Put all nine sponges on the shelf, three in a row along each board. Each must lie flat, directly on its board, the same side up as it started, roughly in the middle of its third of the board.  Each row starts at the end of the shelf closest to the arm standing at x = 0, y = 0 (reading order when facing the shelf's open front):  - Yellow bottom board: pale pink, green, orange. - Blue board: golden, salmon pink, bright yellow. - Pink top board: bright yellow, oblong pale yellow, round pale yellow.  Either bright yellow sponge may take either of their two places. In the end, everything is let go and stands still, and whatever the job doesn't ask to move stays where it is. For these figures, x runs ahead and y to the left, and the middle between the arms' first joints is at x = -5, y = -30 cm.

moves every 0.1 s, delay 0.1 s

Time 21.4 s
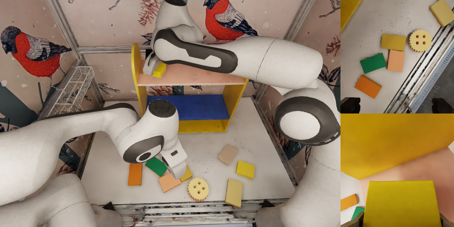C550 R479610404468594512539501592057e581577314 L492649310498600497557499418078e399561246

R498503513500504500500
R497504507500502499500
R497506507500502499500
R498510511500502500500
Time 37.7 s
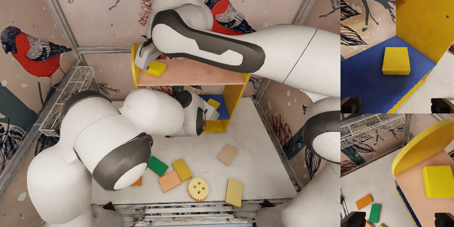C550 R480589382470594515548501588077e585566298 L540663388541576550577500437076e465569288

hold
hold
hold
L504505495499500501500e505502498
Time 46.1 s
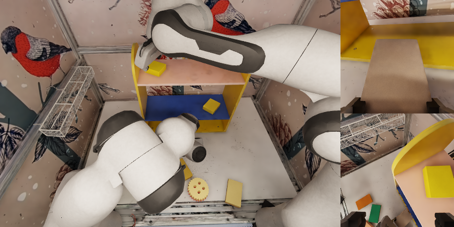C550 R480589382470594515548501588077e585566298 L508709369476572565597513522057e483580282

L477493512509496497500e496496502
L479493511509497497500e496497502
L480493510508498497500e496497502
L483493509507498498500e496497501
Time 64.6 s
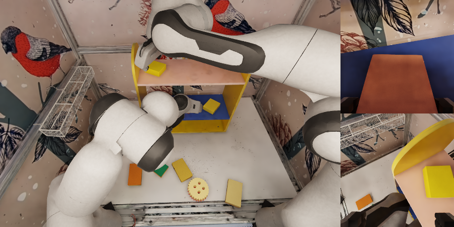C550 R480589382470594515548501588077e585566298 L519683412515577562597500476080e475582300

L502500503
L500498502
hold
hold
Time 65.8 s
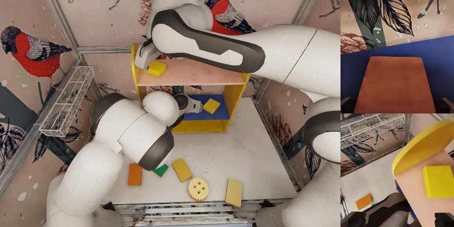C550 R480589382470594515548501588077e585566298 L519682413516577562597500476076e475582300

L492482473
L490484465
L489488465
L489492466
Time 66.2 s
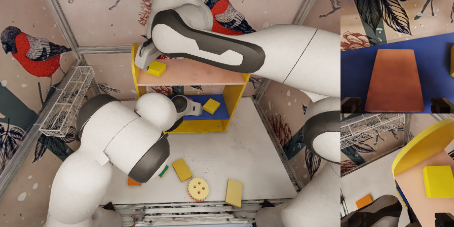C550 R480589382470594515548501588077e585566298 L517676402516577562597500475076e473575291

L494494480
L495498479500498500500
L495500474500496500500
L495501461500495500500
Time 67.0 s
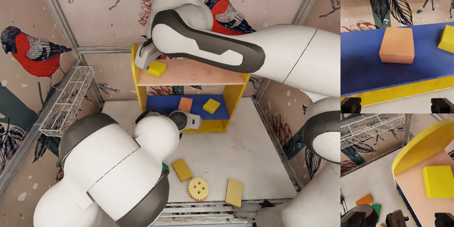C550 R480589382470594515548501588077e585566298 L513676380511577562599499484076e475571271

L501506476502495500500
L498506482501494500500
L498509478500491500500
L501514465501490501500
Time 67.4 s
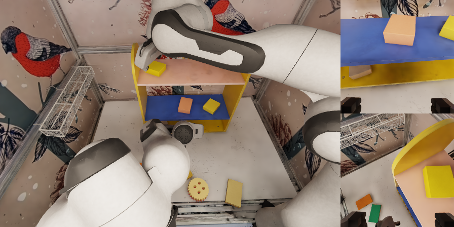C550 R480589382470594515548501588077e585566298 L513680369504578563600499494076e479575258

L503508476502493500500
L500507482502493500500
L498509480500491499500
L502514468501490500500
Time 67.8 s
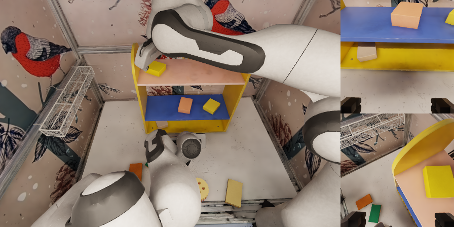C550 R480589382470594515548501588077e585566298 L514685358497577563600500506076e482581245

L503509476502493500500
L501508481501493500500
L500510479500491499500
L503514468501490500500
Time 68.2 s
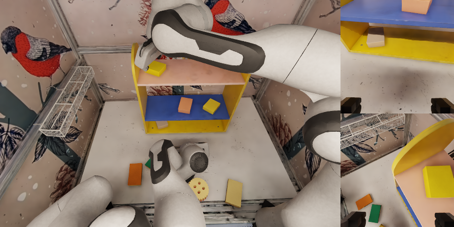C550 R480589382470594515548501588077e585566298 L514691348489577562598500518076e482587233

L504509477502493500500
L502508480501493499500
L502510479500491499500
L503514470500491500500
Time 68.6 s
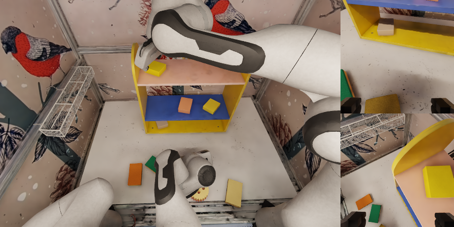C550 R480589382470594515548501588077e585566298 L515696337481577561596500529076e481593223

L504509477502494500500
L501506485501494499500
L501505489500494499500
L503506486500495500500
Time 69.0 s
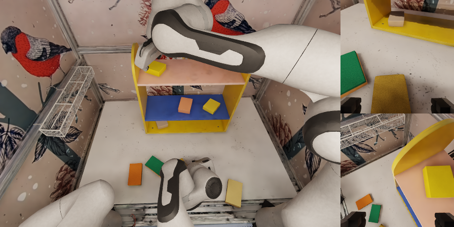C550 R480589382470594515548501588077e585566298 L515700328475577559592500539076e478597216

L503505487501496499500
L501503491502497499500
L502502493501498499500
L502502494501498500500
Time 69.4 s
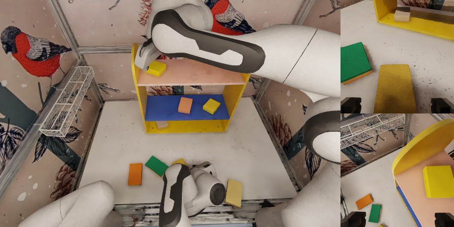C550 R480589382470594515548501588077e585566298 L516703323472577558590500543076e477598214

L502502494501497500500
L501502495
L502502494501498499500
L502501496
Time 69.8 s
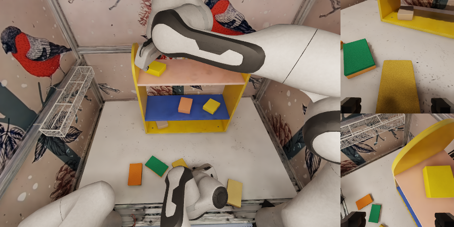C550 R480589382470594515548501588077e585566298 L516704320470577557589501546076e476600212

hold
L501498501
L501499501
L501499501
hold
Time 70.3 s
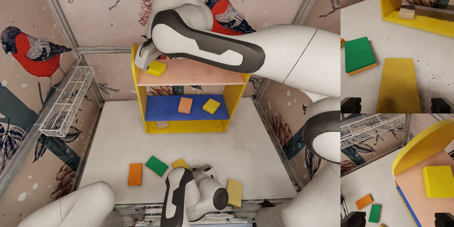C550 R480589382470594515548501588077e585566298 L516705319470577557588500547076e476600212

hold
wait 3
L499505503
L498510505
L497518510500501500500
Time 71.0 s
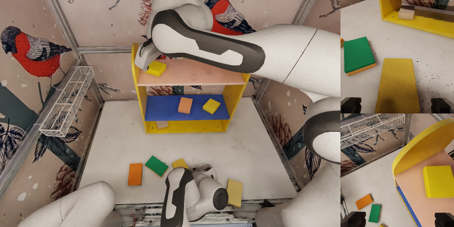C550 R480589382470594515548501588077e585566298 L516705320470576557588499547076e477601212

L497523512
L497524511
L497522510
L498518507
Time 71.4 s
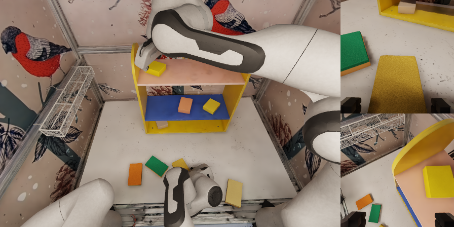C550 R480589382470594515548501588077e585566298 L514714324470576558588499547076e483605216

L498515506
L500509503499501500495
L501505501499501500495
L501502501499500500495
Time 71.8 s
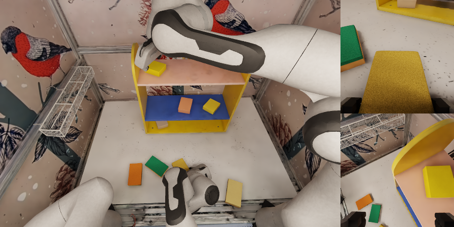C550 R480589382470594515548501588077e585566298 L513719326470576558589500546070e486608219

L500503500499500500495
L500503501500500500495
L500502500500500500495
L501497500500500500495
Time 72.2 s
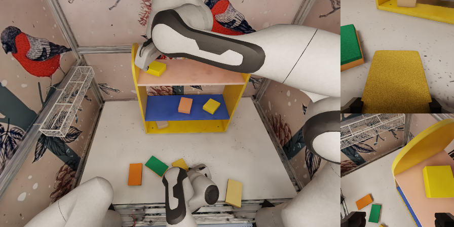C550 R480589382470594515548501588077e585566298 L513719327470576557589500546061e487607219

L501491499499500500495
L501481499499500500495
L499474499499500500495
L499466499500500500495
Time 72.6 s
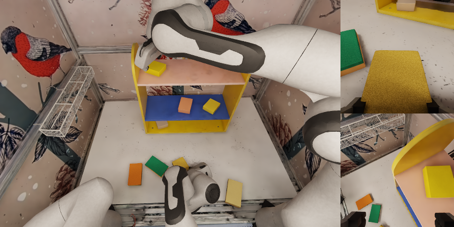C550 R480589382470594515548501588077e585566298 L514714327471577557589499546056e485605218

L499462498500500501508
L499476498
L499493498
L498504501
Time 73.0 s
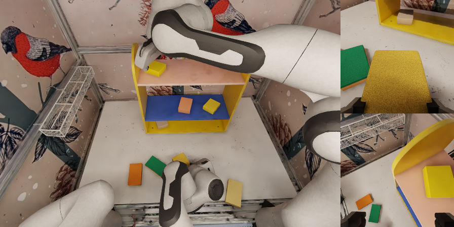C550 R480589382470594515548501588077e585566298 L514703326470576557589500546056e478599215

L500502502
hold
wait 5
L498496506
L497492512
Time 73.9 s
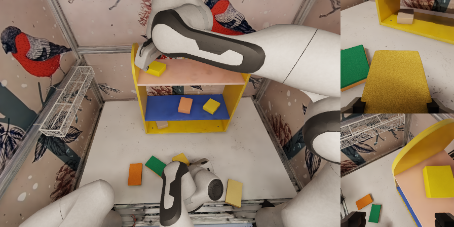C550 R480589382470594515548501588077e585566298 L513703327470576558589500546056e479599216

L493482528
L491475538
L489471545
L490472545499500500500
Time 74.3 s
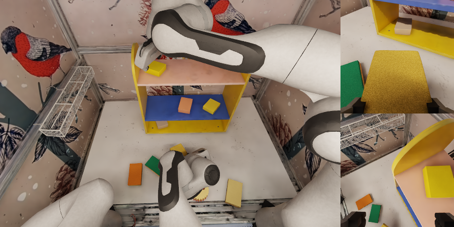C550 R480589382470594515548501588077e585566298 L510695340470576558589500546056e482596222

L492476537
L493481531
L494483527500500500500
L493483529
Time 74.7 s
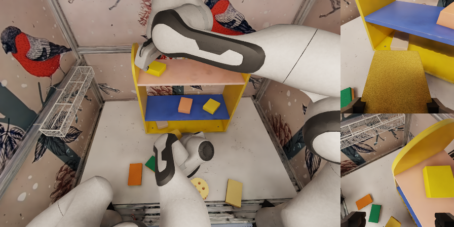C550 R480589382470594515548501588077e585566298 L506686355470576557588500547056e485591232

L493483531
L493485529
L492486529500499500500
L492487530
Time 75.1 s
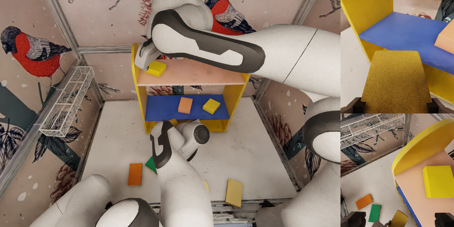C550 R480589382470594515548501588077e585566298 L503679368470576557588499547056e487589240

L492488529
L491491530
L490493530
L490495528
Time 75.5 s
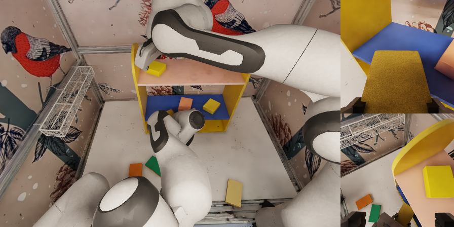C550 R480589382470594515548501588077e585566298 L498675380469576557588499548056e489587250

L490499528
L488503529
L489504527
L488506527
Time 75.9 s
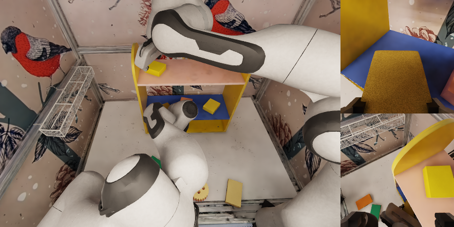C550 R480589382470594515548501588077e585566298 L493674393469576557588499548056e490587261

L488509526
L488509522
L490508521
L494507516
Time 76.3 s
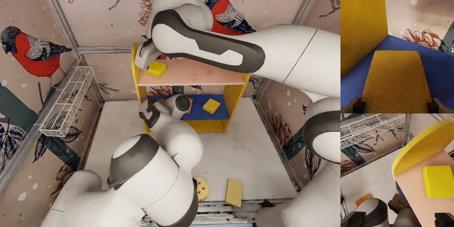C550 R480589382470594515548501588077e585566298 L487677403469576557588499548056e491588273

L493508516
L495505510
L498505507
L498505506
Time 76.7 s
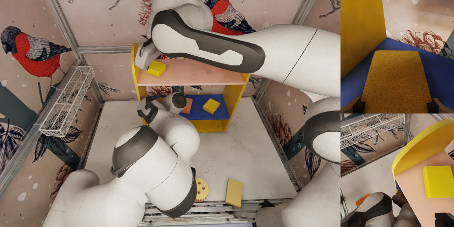C550 R480589382470594515548501588077e585566298 L485680408470577557588499548056e491590279

L495506509
L496505508
L499504504
L499505503500500500522
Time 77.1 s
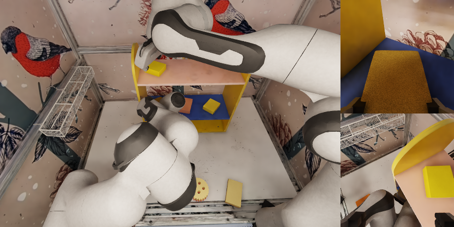C550 R480589382470594515548501588077e585566298 L483681411470577557588499548056e491591282

L498506504500500500522
L498506505500500500513
L499504504
L500502501
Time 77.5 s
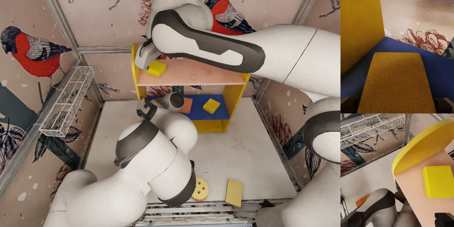C550 R480589382470594515548501588077e585566298 L482683412470577557588499548078e491591284

hold
hold
hold
R500498500500500500460 L501498497
R500497500500500500460 L503496495
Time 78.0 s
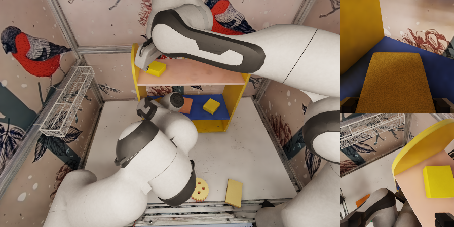C550 R480589382470594515548501588069e585566298 L482684412470577557588499548076e491591284

R500497499500500500460 L507488487
R500499499500500499460 L509483481
R500500500500500499482 L512478474
L512479472
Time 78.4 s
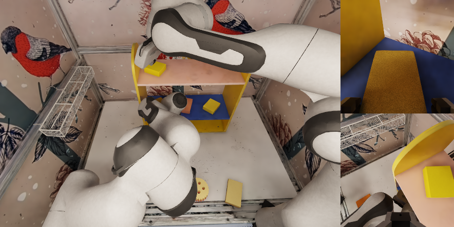C550 R480588382470594515548501588000e585566298 L486679407470577557588499548076e491589278

L508485479
L508485479
L508484479
L511483476
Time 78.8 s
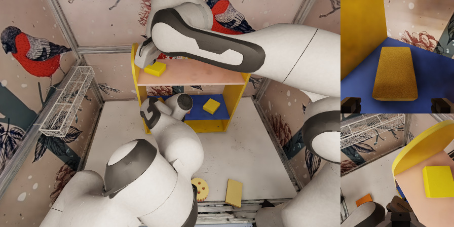C550 R480588382470594515548501588000e585566298 L490672399470576557588499548076e490586267

L506490484
L502493490500499501460
L503492491500499501460
L506491488500500501460
